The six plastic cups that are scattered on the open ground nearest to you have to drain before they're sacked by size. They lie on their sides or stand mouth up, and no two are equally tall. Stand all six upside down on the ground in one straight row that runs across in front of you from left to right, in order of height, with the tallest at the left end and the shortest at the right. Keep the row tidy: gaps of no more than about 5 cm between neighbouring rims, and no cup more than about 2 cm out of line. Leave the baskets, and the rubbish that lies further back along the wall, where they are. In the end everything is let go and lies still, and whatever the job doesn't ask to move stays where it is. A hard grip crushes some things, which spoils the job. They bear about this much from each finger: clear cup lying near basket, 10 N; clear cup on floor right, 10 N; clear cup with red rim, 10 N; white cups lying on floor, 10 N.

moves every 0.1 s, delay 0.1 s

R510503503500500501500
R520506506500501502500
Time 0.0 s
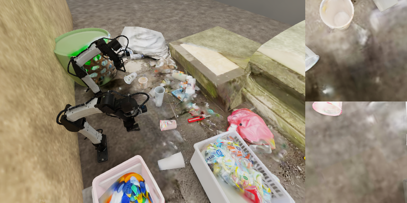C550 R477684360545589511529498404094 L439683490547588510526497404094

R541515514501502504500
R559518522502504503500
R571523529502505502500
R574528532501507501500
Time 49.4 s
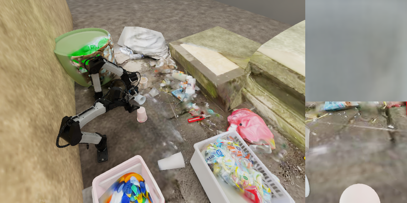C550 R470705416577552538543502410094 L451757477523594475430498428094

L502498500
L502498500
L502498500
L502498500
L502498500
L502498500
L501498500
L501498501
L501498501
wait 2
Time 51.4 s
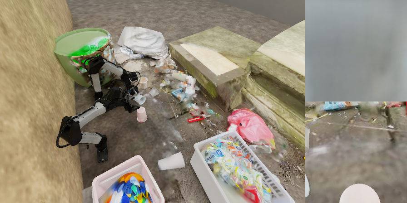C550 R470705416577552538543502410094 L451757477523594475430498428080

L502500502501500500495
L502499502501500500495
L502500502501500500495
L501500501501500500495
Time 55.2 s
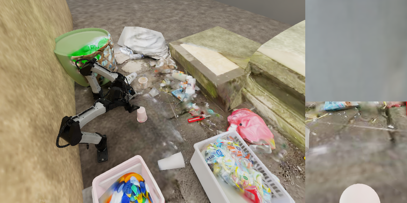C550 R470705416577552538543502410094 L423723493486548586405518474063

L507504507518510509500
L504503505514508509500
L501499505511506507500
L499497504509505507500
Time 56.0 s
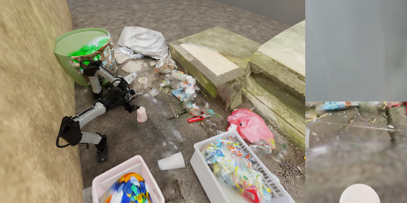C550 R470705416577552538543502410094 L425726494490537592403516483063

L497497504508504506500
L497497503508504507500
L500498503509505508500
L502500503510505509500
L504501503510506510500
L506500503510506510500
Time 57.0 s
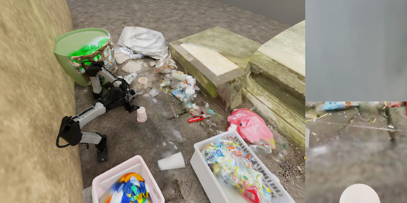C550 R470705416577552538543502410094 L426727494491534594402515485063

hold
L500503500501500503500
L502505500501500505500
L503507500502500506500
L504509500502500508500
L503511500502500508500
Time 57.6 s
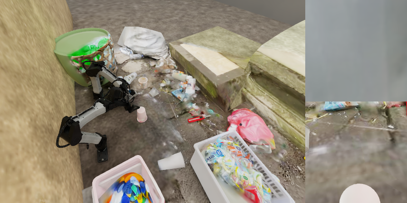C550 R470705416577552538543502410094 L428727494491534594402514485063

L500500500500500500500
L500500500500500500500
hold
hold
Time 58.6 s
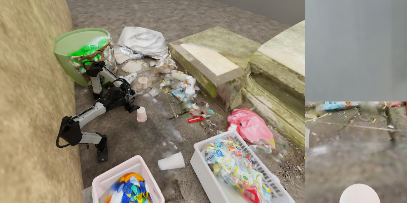C550 R470705416577552538543502410094 L429727493491535593402516485063

L485496505502500502500
L485495505
L485494506502500501500
L485494506
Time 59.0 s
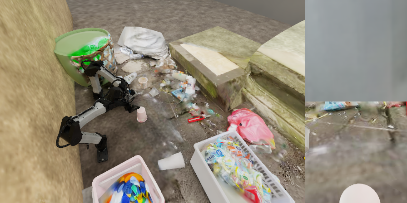C550 R470705416577552538543502410094 L426726494492536593403518484063

L486495506502500502500
L489497505502500503500
L491498504503500504500
L494501503503501507500
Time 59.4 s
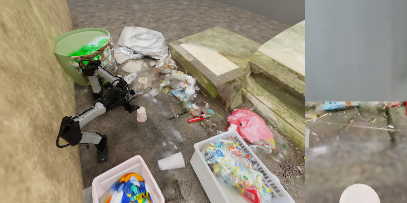C550 R470705416577552538543502410094 L425725495492536593404521483063

L496503503503501509500
L497505503503501510500
L499507502504501511500
L500508502504501512500
L501507502504501511500
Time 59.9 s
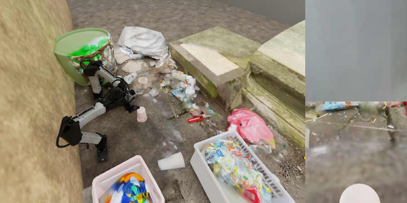C550 R470705416577552538543502410094 L425727495491535593403517484063

L502507501503500510500
L500500500500500500500
L500500500500500500500
L498499500
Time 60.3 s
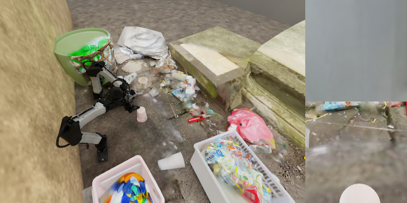C550 R470705416577552538543502410094 L426728495490533594402514485063

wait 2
L500502500501500503500
L501505500501500504500
L502506500501500505500
L504509500501500507500
L500500500500500500500
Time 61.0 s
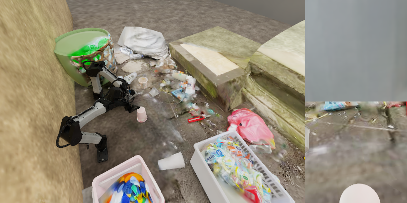C550 R470705416577552538543502410094 L427728495490533594402514485063

L500500500500500500500
L498499500
hold
hold
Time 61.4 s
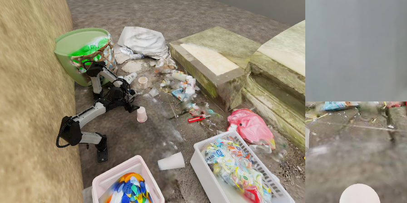C550 R470705416577552538543502410094 L428728494490533594402514485063

L500501499501501504500
L501502499502502506500
L502503499503503509500
L503504499504504512500
L503504498505505513500
L502504498505505513500
L500505498504503512500
L499505499503502512500
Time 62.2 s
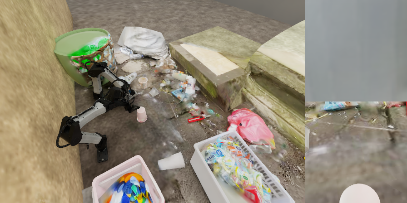C550 R470705416577552538543502410094 L429728494492530595401509489063

L498504499502502510500
L497504500501501509500
L496504500501501508500
L496504500501501508500
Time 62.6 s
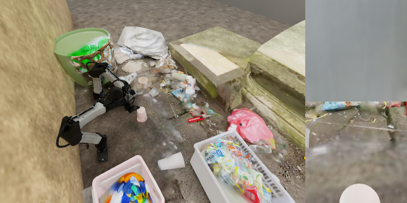C550 R470705416577552538543502410094 L430728494492528596401507490063

L496504500501501508500
L496504499501501508500
L496504500501501508500
L496504500501501508500
L496504500501501508532
L496504500501501508532
L497503500501501507518
L497501500501501505500
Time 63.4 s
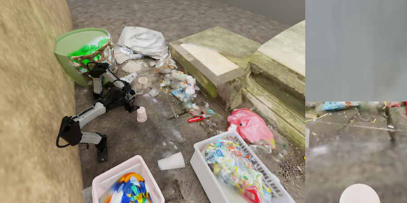C550 R470705416577552538543502410094 L429729494491529595401504490094

L498500500502501504500
L498499500502501504500
L499497499502502502500
L499493497501503500500
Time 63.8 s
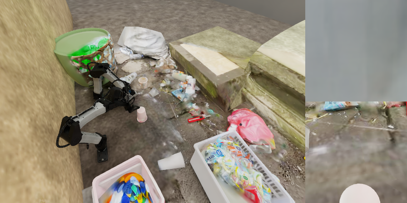C550 R470705416577552538543502410094 L429730494490529595401502489094

L500487492500506496500
L500481489500508492500
L501472486498510487500
L501467485496511484500
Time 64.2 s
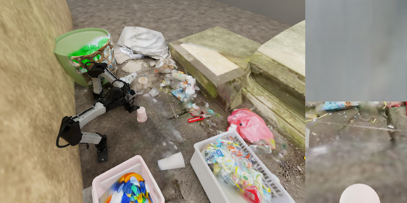C550 R470705416577552538543502410094 L430728491495530595400505493094

L502456492494509482500
L503447499492506482500
L503437513490501482500
L505430522489497481500
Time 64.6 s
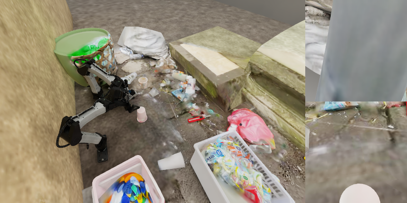C550 R470705416577552538543502410094 L431714488512538592404528501094

R503501508501498499500 L503430531490493477500
R506502516501497499500 L502434533490491474500
R512506537502494498500 L506444530490489470500
R518506557503491496500 L511450527489488465500
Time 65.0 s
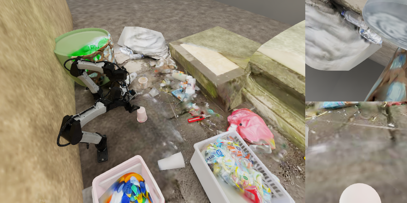C550 R471708417576554537543500410094 L430694498513546588414550486094

R521505572506488494500 L517458524489487461500
R521503581509485493500 L520462522489486457500
R518505583511484492500 L525466522489485454500
R517507583511483491500 L529469521489483452500
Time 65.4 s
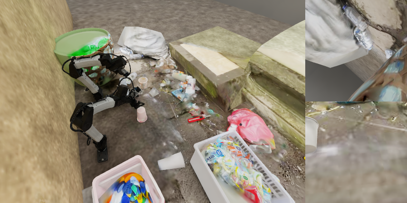C550 R477718435573555541550497413094 L432683506515552584436570468094

R513512580511483491500 L533473522489482450500
R510515577511484491500 L535474523489482449500
R507513566511485491500 L536476524489481447500
R504510557511487492500 L538475525489481446500
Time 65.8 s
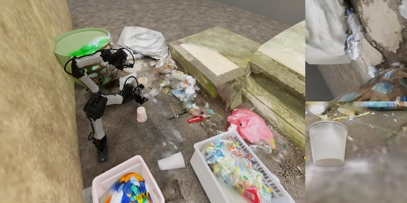C550 R481728453569552550559498420094 L437680512519555581466581453094

R502501544511489492500 L541478525489481446500
R501495536510491493500 L543480526490481445500
R499489526509493494500 L545488524490481445500
R499486520507494496500 L547494522490481445500
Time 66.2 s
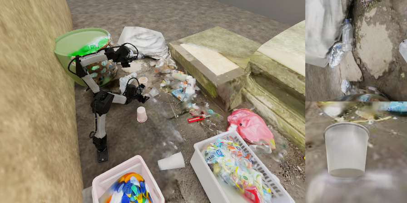C550 R483736464567547557566498425094 L447680519526556579513579440094

R498487516506495496500 L548510513492483447500
R498489515505495497500 L547528506492484451500
R497491513505496497500 L539538496495487459500
R497492513504496498500 L535535489497490463500
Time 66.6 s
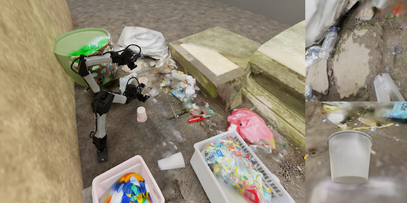C550 R483734466567545559566499425094 L457692522532554578549561438094

R497493512504496498500 L526519488500492468500
R497493512504496498500 L519504494503492472500
R497494512504496498500 L513488502504492477500
R497494512504496498500 L510482505504493481500
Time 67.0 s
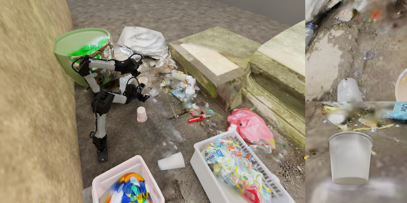C550 R483734466567545559566499425094 L462706516539552576559549436094

R497494512504496498500 L508480507504493484500
R497494512504496498500 L506482506504494487500
R497494512504496498500 L505484505504495488500
R497494510503496498500 L505485505504495489500
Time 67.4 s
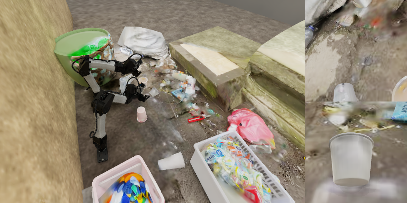C550 R483734467567544560567499426094 L463705517540549577563546438094

R498495507502497499500 L504486505503495490500
R499497504 L504487505503495490500
R500498502 L504487504503495490500
L504487504503495491500
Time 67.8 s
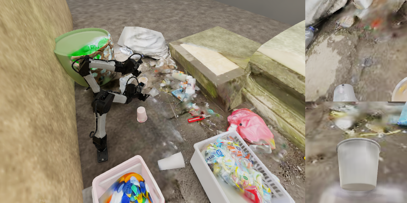C550 R483733469566542562569500427094 L464705517540548578564546438094

L504487504503495491500
L504487504503496491500
L504487504503496491500
L504487504503496491500
L504487504503496491500
L504487504503496491500
L504487505503496491500
L504488504503496491500
L503490503503497493500
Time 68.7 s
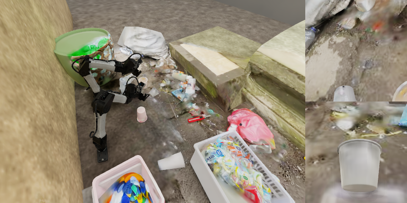C550 R483733469566542563569500428094 L464704517541547579566545440094

L502492502502497494500
L502494502502498495500
L502495502501498496500
L502495501501498496500
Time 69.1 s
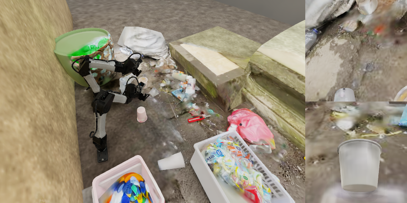C550 R483733469566542563569500428094 L464703517541545580568544441094

L502495501501498496500
L502495501501499496500
R504502504 L502495502501499497500
R507505507 L502495502501499497500
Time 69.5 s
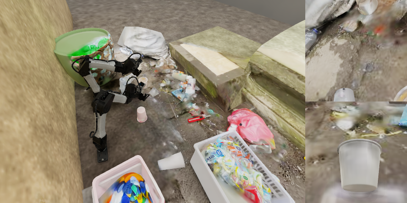C550 R483733469566542563569500428094 L464703517541545580568543441094

R515512515 L502495502501499497500
R521518521500501500500 L502495502501499497500
R525523524 L502495502501499497500
R528526521 L502495502501499497500
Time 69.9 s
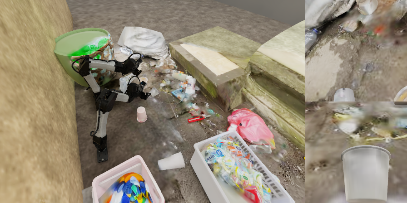C550 R485735475565541564570500428094 L464703517541545580568543441094

R525520513 L501495501501499497500
R523519509 L501496501501499497500
R519518507 L500498501
R517518507500502500500
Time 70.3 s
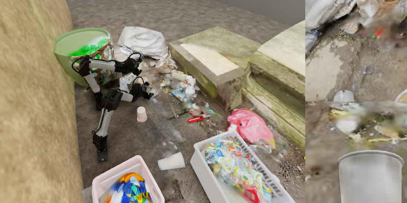C550 R492744482565542563569500428094 L465702518541543580569542442094

R514516503
R511515499
R510512496498502501500
R509512495
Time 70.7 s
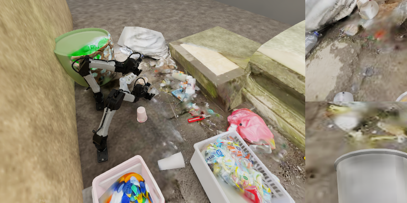C550 R494749485565542563569500428094 L465701518541543580570542442094

R508512495
R507514494
R507511495
R507510495498502501500
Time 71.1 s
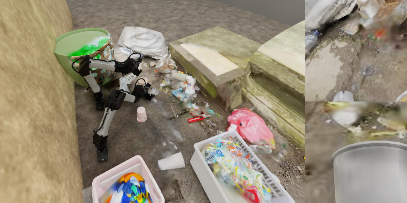C550 R495752485565543562569500428094 L465702518541543580570542442094

R507509495
R507508495
R506508494
R506507494
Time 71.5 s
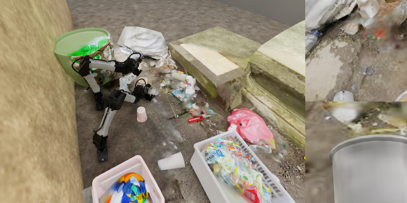C550 R495754486565543562569500428094 L465702518541543580570542442094

R507504494
R507504494
R507504494
R507504494
R507504494
R507504494
R506504495
R503503496
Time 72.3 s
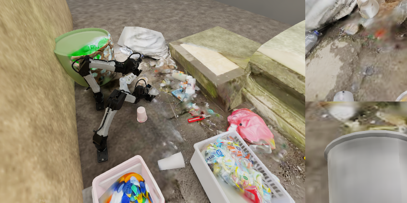C550 R496755485565544562569499427094 L465702518541543580570542442094

R501502498
hold
hold
R499500500499500500495
R499500500499500500495
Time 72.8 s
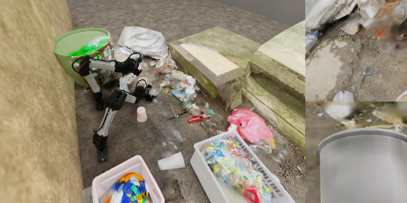C550 R497755484566544561568499427093 L465702518541543580570542442094

R499500500499499500495
R499500500499499500495
R499501500499500500495
R499500500500500500495
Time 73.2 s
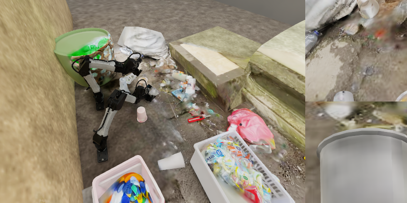C550 R497755484566544561568499427085 L465702518541543581570542442094

R499500499500500501495
R499500500500500501495
R499500500500500501495
R500500499500500500495
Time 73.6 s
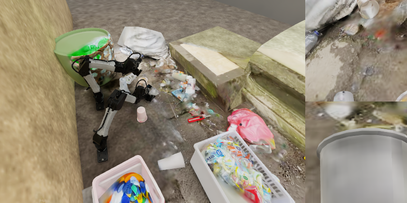C550 R497755484566544561568499427078 L465702518541543581570542442094

R499500499500500500495
R500500499500500500495
R500501499499500500495
R500500499500500500495
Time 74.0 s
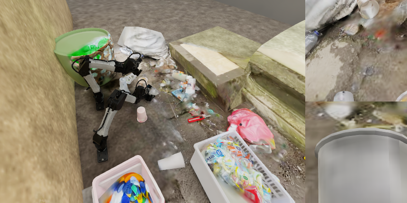C550 R497755484566544561568499427071 L465702518541543581570542442094

R499501499500500500495
R499500499500500501495
R500500499500500501495
R500501499500500500495
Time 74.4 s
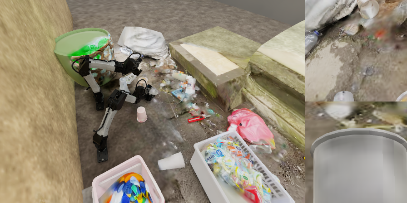C550 R497755484566544561568499427064 L465702518541543581570542442094

R500501499500500500495
R499500499500500501495
R499500499500500501495
R500501499500500500509
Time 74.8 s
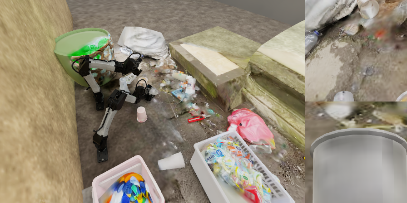C550 R497755484566544561568499427063 L465702518541543581570542442094

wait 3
R500493499
R500486499501500499500
R505471494499501498500
R511455490496502497500
R522447476487503496500
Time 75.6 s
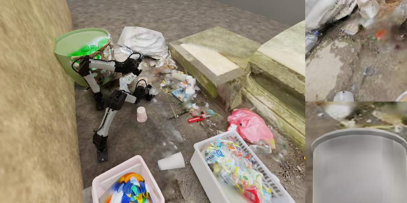C550 R497755484566545561568498427063 L465702518541543581570542442094

R531439464479503496500
R536443452473504496500
R535457441467504497500
R527477430461503500500
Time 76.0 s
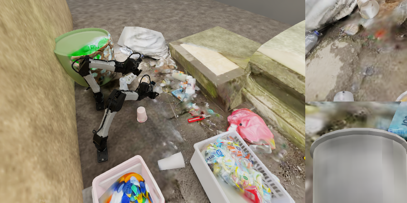C550 R508742476569550552566484427063 L465702518541543581570542442094

R520491425457502503500
R513493420456500506500
R510487418457499507500
R505480416458498508500
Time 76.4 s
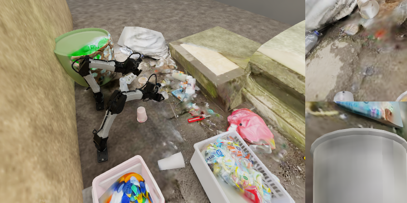C550 R519742456569566529566460436063 L465702518541543581570542442094

R501475414459497509500
R495474413460495511500
R490473411460494513500
R483473410461493516500
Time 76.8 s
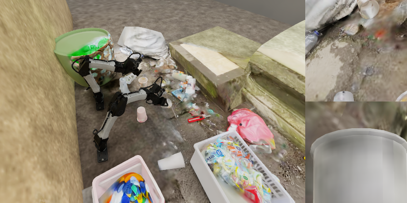C550 R524740434563578506571446455063 L465702518541543581570542442094

R479471409461493517500
R472469410463492520500
R468468410463491522500
R463468411465490525500
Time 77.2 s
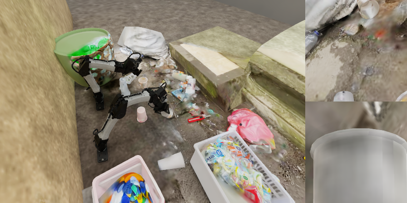C550 R524738413552584486580446474063 L465702518541543581570542442094

R459468411465489527500
R455474415468488528500
R453479419470488529500
R455494434474490528500
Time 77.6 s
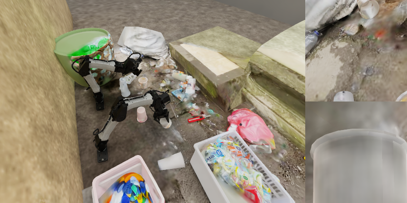C550 R520735387535586464592461496063 L465702518541543581570542442094

R455509445477491527500
R461519462481493524500
R467522473484495521500
R475516481487497517500
